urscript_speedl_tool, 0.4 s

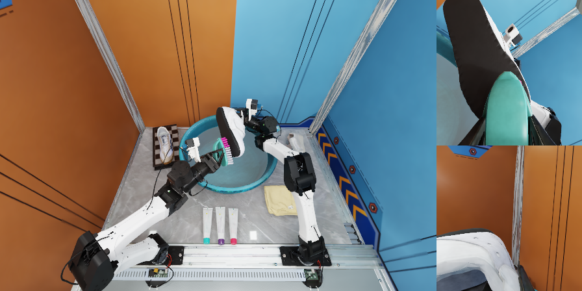R 53 542 652, -90 -36 25, 28 -4 96, 21. L 7 545 419, 69 -7 72, 39 -81 -45, 43. Camera 882, 0 77 64, 100 0 0

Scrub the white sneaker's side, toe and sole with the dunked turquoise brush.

speedl(in_tool([0.000, 0.000, 0.000, 0.00, 0.00, 0.00]), a=5) # right
rq_move(255) # right
speedl(in_tool([0.000, 0.000, 0.001, 0.00, 0.00, 0.00]), a=5) # left
rq_move(255) # left
